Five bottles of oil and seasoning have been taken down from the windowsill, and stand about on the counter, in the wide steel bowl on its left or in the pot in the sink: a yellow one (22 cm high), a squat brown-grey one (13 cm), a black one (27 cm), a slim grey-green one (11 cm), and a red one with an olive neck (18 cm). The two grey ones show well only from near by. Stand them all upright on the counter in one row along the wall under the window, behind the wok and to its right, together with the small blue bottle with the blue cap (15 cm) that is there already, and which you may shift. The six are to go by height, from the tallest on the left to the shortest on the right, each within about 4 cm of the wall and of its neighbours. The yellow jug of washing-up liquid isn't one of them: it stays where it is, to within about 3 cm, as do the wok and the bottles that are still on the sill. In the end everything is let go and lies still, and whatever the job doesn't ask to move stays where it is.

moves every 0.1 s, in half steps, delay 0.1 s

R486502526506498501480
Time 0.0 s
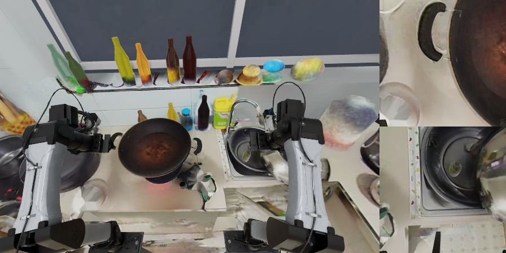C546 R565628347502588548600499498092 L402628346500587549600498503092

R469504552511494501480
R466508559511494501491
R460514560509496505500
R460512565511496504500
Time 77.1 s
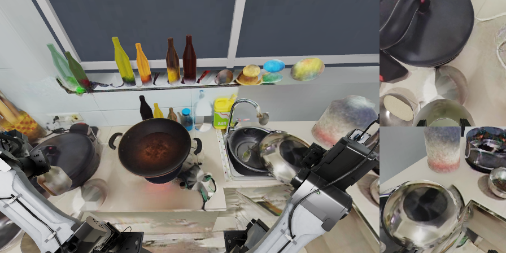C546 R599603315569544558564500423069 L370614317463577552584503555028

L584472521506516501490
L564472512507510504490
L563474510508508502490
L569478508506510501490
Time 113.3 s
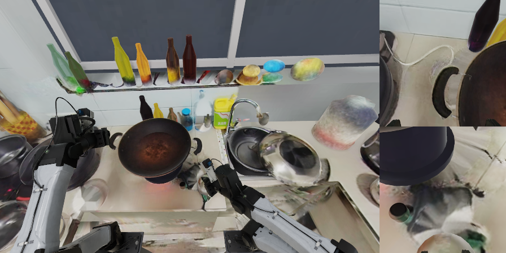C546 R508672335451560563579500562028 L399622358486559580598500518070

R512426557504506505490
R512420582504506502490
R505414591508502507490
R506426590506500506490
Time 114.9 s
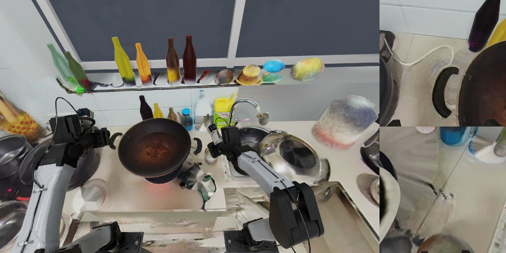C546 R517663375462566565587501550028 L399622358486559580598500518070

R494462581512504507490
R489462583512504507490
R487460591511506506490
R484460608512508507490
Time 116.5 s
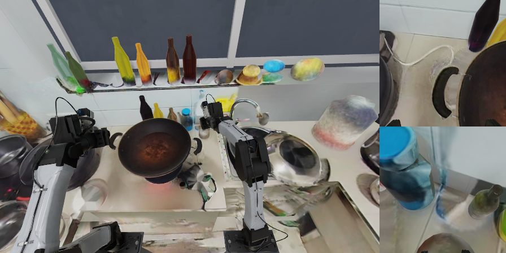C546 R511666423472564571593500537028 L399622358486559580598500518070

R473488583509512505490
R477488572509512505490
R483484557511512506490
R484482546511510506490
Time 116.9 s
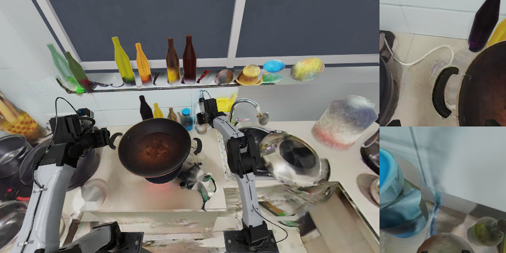C546 R508669434475564573595500533028 L399622358486559580598500518070

R484482541509508505490
R484482537510508503490
R485482531510506503490
R486484522507504504490
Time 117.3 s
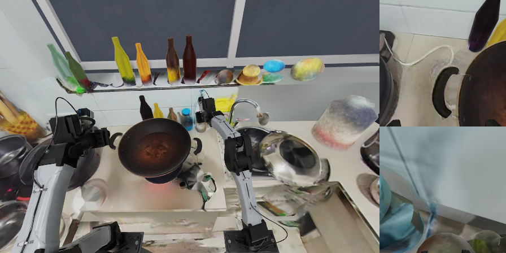C546 R508671439478563574595499530028 L399622358486559580598500518070

R486484517506504506490
R488486514506504506490
R488490514504504505490
R488498514504502505490
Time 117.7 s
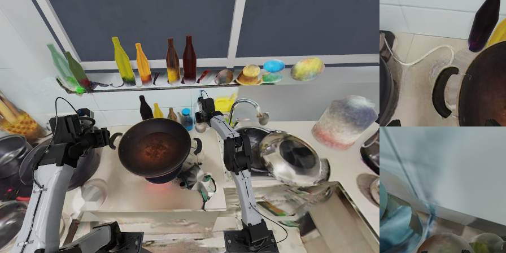C546 R507672440478563574596499529028 L399622358486559580598500518070

R488496514505502503490
R489498512
R489496512
R489498512
R489496512
R489496512
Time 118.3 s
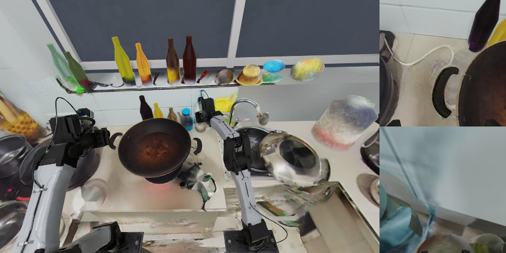C546 R507672440478563574596499529028 L399622358486559580598500518070

R490496510
R493498505
R495498502
R497498501
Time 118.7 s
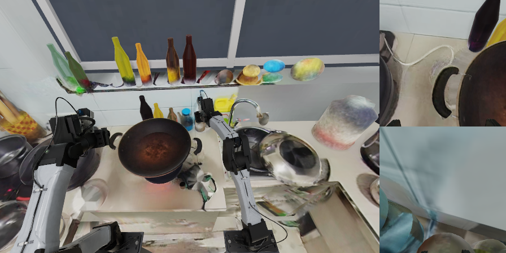C546 R506672441478562576596499528028 L399622358486559580598500518070

hold
hold
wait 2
R500498500500500500527
R500496500500500500527
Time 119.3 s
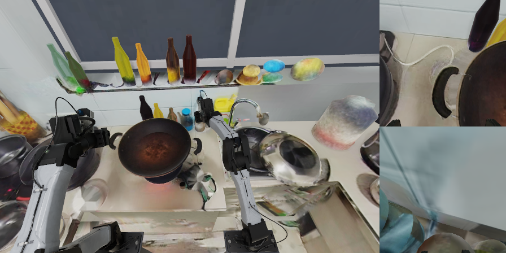C546 R506672441479562576596499528028 L399622358486559580598500518070

R500500500499500502517
R501506498
R502508496
R501508498
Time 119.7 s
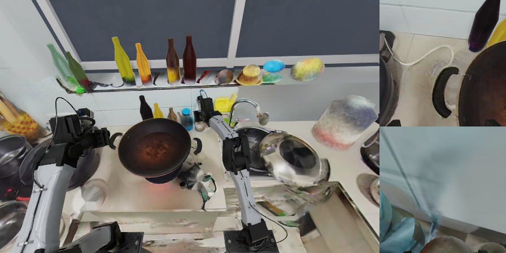C546 R506671442478561577596500528054 L399622358486559580598500518070

R502484496502500501500
R503458495506500501500
R515436472506502501500
R528416449508502502500
R538400432510504503538
R546388429514506503538
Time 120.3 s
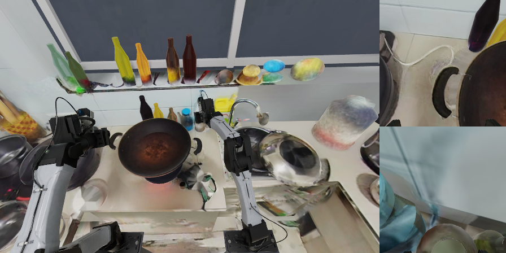C546 R507669437478561576596500528065 L399622358486559580598500518070

R551400428514506503517
R540436449508506502500
R548452449504508500500
R555460441504508500500
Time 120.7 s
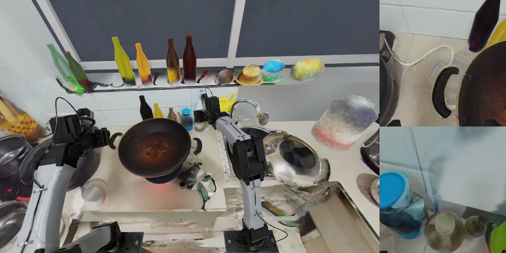C546 R511656427478556580596500527092 L399622358486559580598500518070

R564452430506510501500
R552444451509508500500
R551440448511508501500
R553452440509508500500
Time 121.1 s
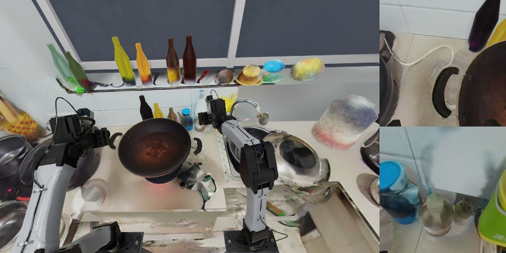C546 R517652419480555581597500525092 L399622358486559580598500518070

R557460433506508501500
R549458447506508501500
R544460453507506499500
R537470457506506501500
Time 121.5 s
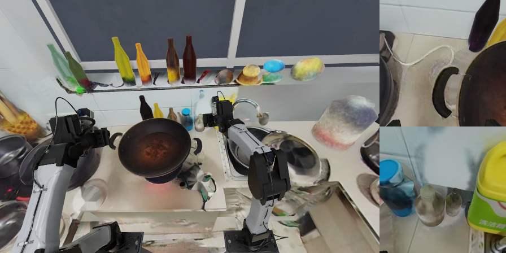C546 R523647411481553583598500522092 L399622358486559580598500518070

R536478460504506500500
R533476465504506500500
R531478469504504500500
R530480471504504500500
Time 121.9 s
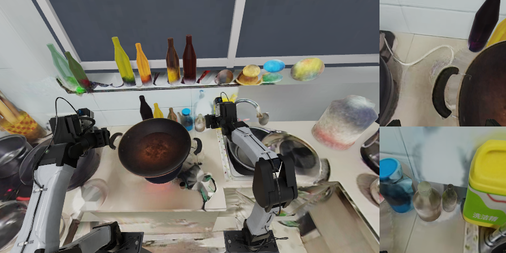C546 R525645406482552584598500521092 L399622358486559580598500518070

R529482472
R525482475
R523482474504504500500
R522484476
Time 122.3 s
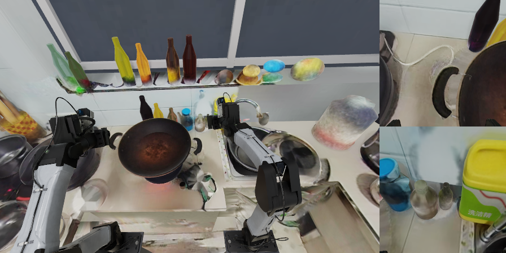C546 R528644404483551584598500519092 L399622358486559580598500518070

R520486479
R518488485
R517490486
R517490486
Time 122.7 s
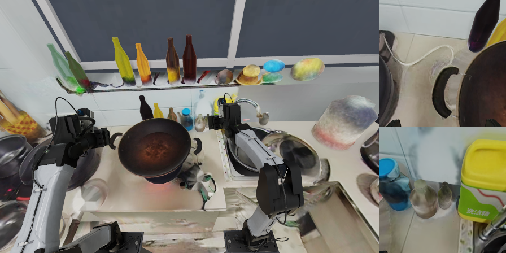C546 R528643403484551585598500519092 L399622358486559580598500518070

R515490485
R512488491
R506492494
R504500497
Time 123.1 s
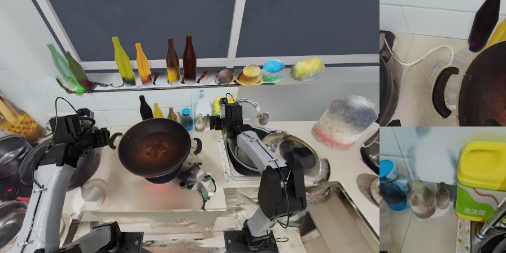C546 R530642402484550585598500518092 L399622358486559580598500518070

R501504498
hold
hold
hold
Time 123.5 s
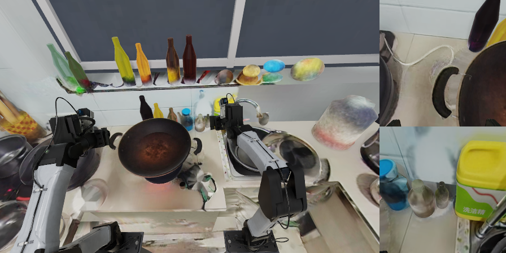C546 R530642401485550585598500518092 L399622358486559580598500518070

hold
hold
hold
hold
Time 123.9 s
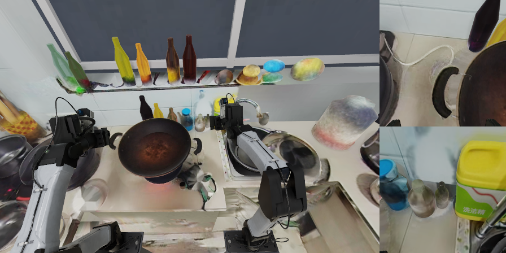C546 R530642401485550585598500518092 L399622358486559580598500518070

hold
hold
hold
hold
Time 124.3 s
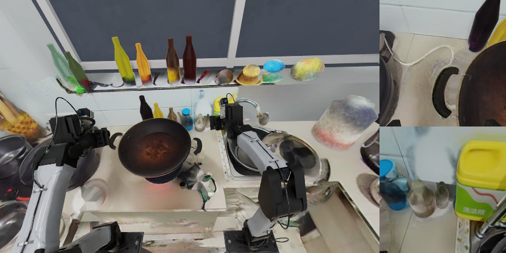C546 R530642401485550585598500518092 L399622358486559580598500518070

hold
hold
hold
hold
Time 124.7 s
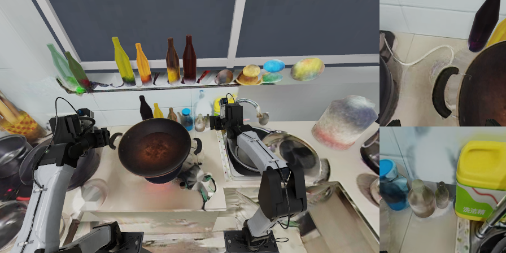C546 R530642401485550585598500518092 L399622358486559580598500518070

done
